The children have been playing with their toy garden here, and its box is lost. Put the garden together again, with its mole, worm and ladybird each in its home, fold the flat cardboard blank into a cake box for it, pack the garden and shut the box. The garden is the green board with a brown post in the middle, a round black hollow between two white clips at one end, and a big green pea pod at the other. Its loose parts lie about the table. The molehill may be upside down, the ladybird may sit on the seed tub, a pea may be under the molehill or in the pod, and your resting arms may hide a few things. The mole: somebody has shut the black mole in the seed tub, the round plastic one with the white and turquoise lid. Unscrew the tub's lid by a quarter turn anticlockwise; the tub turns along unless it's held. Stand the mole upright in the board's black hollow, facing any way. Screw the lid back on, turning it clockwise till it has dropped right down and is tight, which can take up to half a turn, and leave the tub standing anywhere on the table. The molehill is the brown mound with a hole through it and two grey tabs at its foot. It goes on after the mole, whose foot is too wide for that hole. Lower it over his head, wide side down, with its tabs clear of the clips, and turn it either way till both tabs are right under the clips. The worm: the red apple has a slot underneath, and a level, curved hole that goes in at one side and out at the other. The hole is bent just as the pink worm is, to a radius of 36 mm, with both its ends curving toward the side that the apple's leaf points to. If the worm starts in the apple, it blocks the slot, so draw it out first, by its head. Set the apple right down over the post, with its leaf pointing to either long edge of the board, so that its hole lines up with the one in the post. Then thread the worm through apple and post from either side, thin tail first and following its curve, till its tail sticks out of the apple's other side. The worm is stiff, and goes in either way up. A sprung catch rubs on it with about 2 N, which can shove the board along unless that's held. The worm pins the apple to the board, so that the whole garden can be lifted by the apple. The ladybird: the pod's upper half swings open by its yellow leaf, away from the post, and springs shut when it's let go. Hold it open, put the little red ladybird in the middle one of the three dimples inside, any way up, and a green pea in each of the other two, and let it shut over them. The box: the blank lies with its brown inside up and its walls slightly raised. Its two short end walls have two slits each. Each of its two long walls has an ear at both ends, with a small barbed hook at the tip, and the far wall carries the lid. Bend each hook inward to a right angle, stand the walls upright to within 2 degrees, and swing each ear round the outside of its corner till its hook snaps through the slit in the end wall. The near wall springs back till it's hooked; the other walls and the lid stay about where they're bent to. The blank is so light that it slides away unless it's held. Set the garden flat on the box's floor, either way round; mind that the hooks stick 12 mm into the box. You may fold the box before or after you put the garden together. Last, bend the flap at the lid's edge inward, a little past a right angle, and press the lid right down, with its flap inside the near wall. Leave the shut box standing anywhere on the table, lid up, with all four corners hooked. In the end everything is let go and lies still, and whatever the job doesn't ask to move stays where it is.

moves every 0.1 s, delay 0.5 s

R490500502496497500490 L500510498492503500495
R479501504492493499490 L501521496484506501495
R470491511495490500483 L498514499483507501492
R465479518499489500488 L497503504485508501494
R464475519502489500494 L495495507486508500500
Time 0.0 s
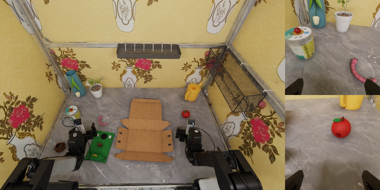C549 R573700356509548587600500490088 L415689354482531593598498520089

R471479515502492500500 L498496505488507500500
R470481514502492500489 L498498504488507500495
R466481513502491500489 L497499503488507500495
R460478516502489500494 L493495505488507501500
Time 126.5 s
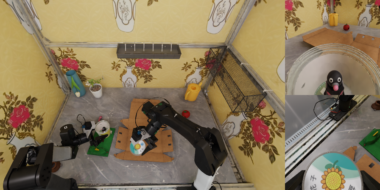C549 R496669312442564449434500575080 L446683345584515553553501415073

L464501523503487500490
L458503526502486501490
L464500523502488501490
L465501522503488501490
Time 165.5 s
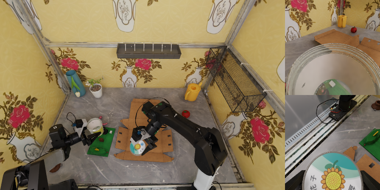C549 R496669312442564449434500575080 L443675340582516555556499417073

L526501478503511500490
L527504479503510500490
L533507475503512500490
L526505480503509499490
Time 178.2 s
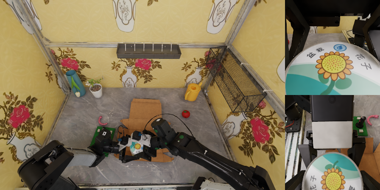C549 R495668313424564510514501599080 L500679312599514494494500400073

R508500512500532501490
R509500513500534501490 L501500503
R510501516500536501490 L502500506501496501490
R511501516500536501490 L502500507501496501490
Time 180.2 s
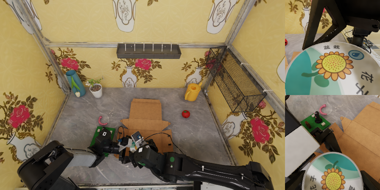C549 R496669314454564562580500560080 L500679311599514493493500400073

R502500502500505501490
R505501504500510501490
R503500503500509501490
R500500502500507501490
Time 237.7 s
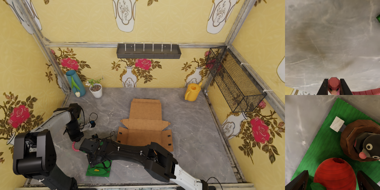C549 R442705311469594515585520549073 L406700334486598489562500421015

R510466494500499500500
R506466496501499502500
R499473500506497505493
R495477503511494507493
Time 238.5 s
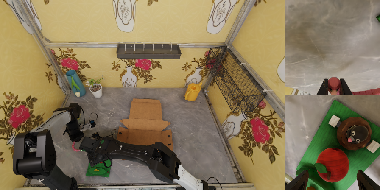C549 R445698310469594515585520548071 L406700334486598489562500421015

R493480497521487512485
R493481499522487513490
R495485498522486512486 L509501493500498501490
R495485497522486512490 L518501486500496502490
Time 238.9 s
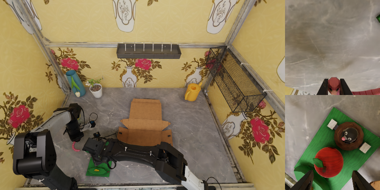C549 R448696311464590524581518556054 L406700334486598489562500421015

R495487497522487512485 L528501478500496502490
R494488496521487512490 L535496477502497502490
R492487497518489511495 L529493482504497502490
R491490498515491510494 L527494482503496502490
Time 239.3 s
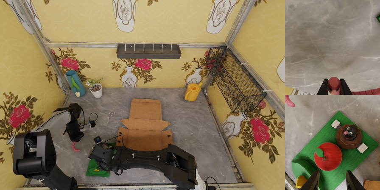C549 R451696309454582533572513568035 L406700333486598489562500422015

R491492498513492510494 L525496481502495502490
R493495497511493508500 L525496480501496501490
R493494497509494507500 L520495484502496501490
R492493497507496506500 L514497490503497500490
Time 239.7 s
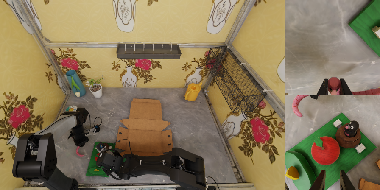C549 R454698307445574539563506577021 L415702326484598486562499421015

R493496497505497505500 L512500495503498500490
R495500496504498503500 L509504496503499499490
R496503496503498502500 L509505499504499499490
R495503497503498501500 L507505500504499499490
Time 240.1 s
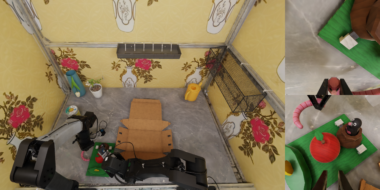C549 R455701307440568542559502581016 L423702321482597486563500422015

R496505497502498501500 L507504502504499499490
R497507497502498500500 L507504502504499498490
R498508496502498499500 L506502502503499499490
R498509496502498498500 L506502501
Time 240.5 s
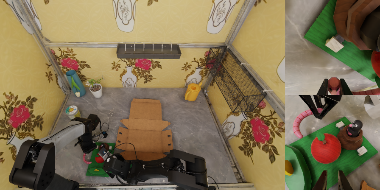C549 R455701307437565543558502582016 L425704318481597485563500422015

R498509496502498498500 L506501501502500499490
R498509496502498498500 L505501500
R498509496502498498500 L504501500
R498508496502498498500 L504500500
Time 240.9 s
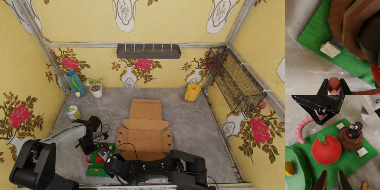C549 R454701307436564543558502582016 L425706317481597486564501423015

R498508496502498498500 L504500501
R498507497 L504499501
R499504499 L504499501
L504499501
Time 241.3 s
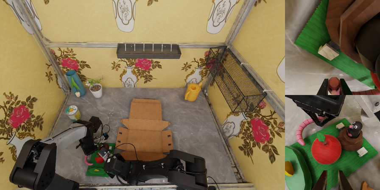C549 R454701307436564543558502581016 L426706317481597487563502423015

L503499501
L502499501
hold
hold
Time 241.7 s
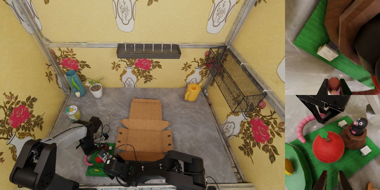C549 R454703306437565543556500583016 L426706317481597487563502423015

hold
R500503499500499501500 L503499499500496499490
R499506499 L505499497500491499490
R499510498 L504499497499489499490
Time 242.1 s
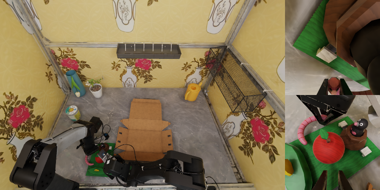C549 R454703306437564544556500583016 L427707317482598487564502423015

R499512498500498501500 L503499497499490499490
R500511498 L501499497499492500490
R499507498 L500499498499494500490
R498505498 L498499497499493500490
R498504498 L498499497498492500490
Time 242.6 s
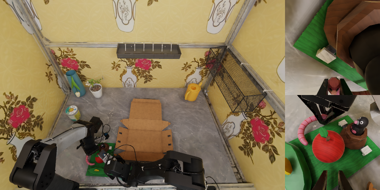C549 R454705306436564544556499583016 L428706317484598487568502427015

R499505498 L497499497498492500490
R500506497499498500500 L497499497498494501490
R501508497 L496499497498496501490
R501509497499498498500 L496499498498497501490
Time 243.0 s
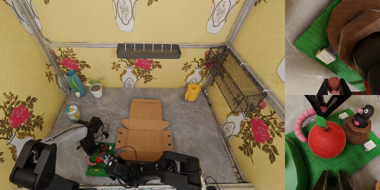C549 R455708306436564544556499583016 L429707317485598487573502431015

R502509497498499497500 L496499498
R502509496498499497500 L497499498
R503509496498499497500 L497499498
R503509497498499497500 L497499499
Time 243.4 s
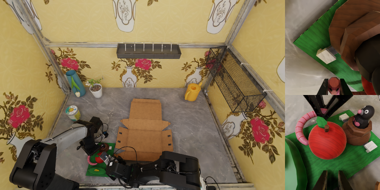C549 R455708306435562544556500583016 L429707317486598486576501435015

R503509496498499497500
R503509496498499497500
R503509497498499497500
R503509497498499497500 L501500502
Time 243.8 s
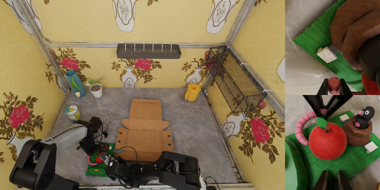C549 R454708306435562544555500583016 L428706316486598485577501436015

R503509497498499497500
R503508497498499497500
R503508498499499497500
R503508498499499497500
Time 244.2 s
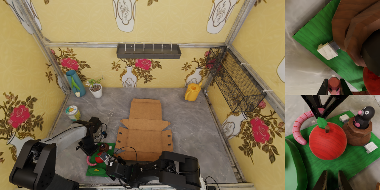C549 R454708306435562544555500583016 L428706316486598484577501437015

R503508498499499497500
R504508498499499497500
R504508498499499497500
R504508498499499497500
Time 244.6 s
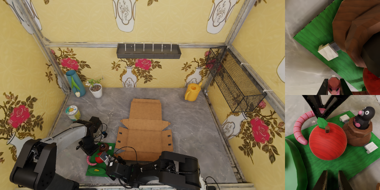C549 R454708306434561544555500583016 L428706316486598484577501437015

R504508498499499497500 L500500500501497499490
R504508498498499496500 L500500500501494498490
R504508498498499496500 L499499499501490498490
R504507498499499497500 L498499498501487498490
R504507498499499497500 L498499497501486499490
R504507498499499497500 L499499496501486499490
R504507498499499497500 L499499495501486499490
R504506498499499497500 L498499494501486499490
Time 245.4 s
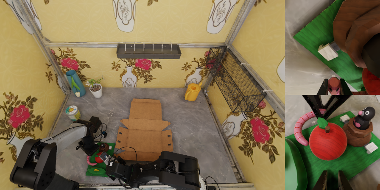C549 R454708306434561544555500583016 L428706316487598483580500439015

R504506498499499497500 L498499493501486499490
R504506498499499497500 L499499492501485499490
R504506498499500497500 L499500492500485499490
R504506498499499497500 L499500492500485499490
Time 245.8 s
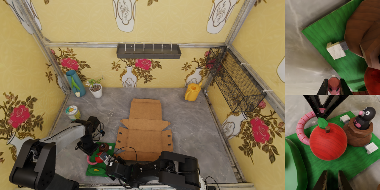C549 R454708306434561544555500583016 L427706316489598483587501450015

R504506498499499497500 L499500492500485499490
R504506498499499497500 L499500492501485499490
R504506498499499497500 L499500494501489499490
R504506498499499497500 L499499495501492499490
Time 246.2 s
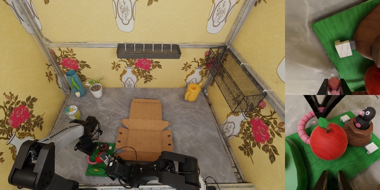C549 R454708306434561544555500583016 L427706315492598482593501462015

R504506498499499497500 L499500496501496500490
R504506498499499497500 L499500496
R504506498499499497500 L499500496
R504506498499499497500 L499500496
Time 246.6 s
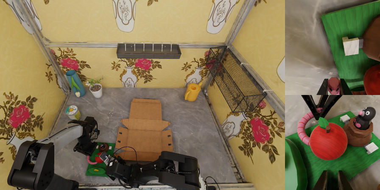C549 R454708306434561544555500583016 L426706314495598480597500474015

R504506498499499497500 L499500497
R504506498499499497500
R504506498499500497500
R504506498499499497500
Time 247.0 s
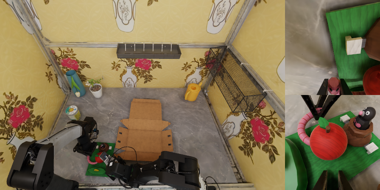C549 R454708306434561544555500583016 L426706314495598480597500477015

R504506498499499497500
R504506498499499497500
R504506498
R504506498499499497500
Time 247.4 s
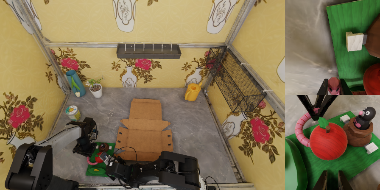C549 R454708306434561544555500583016 L426706313495598481598500478015

R504506498499499497500
R504506498499499497500 L500500500500497500490
R504506498499499497500 L500499499499493500490
R504506498 L500499498499490499490
R504506498499499497500 L500499498499488499490
R504506498499499497500 L501499497499487499490
R504506498 L501499497500486500490
R504506498499499497500 L502499497500485500490
R504506498499499497500 L502499498500485500490
R504506498499499497500 L502500498500485500490
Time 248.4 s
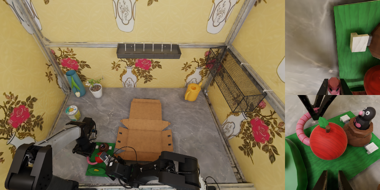C549 R454708306434561544555500583016 L426706313497598480599500485015

R504506498499499497500 L501500497500485500490
R504506498499499497500 L501500497500485500490
R504506498499499497500 L502499498500485500490
R504506498499499497500 L502499499501485500490
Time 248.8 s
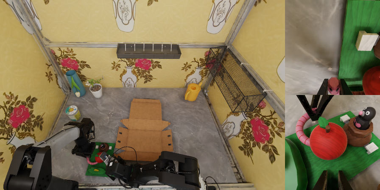C549 R454708306434561544555500583016 L426706312499598480600500498015

R504506498499500497500 L503500499501485499490
R504506498499499497500 L503500500501484499490
R504506498499499497500 L504500501501484499490
R504506498 L504500502502488499490
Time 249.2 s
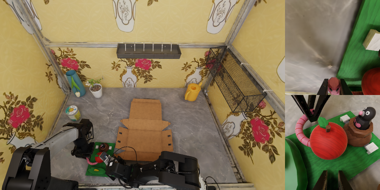C549 R454708306434561544555500583016 L426706310502598479599501511015

R504506498499499497500 L503500502502492499490
R504506498499499497500 L503500504502495498490
R504506498 L503500505502496498490
R504506498 L503500506502497498490
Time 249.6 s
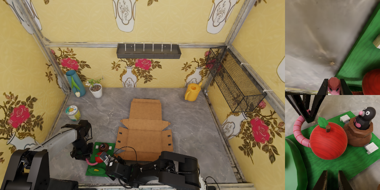C549 R454708306434561544555500583016 L426706308504598479597502524015

R504506498 L503500506502498499490
R504506498 L503500506502498499490
R504506498 L502500505
R504506498 L502500505
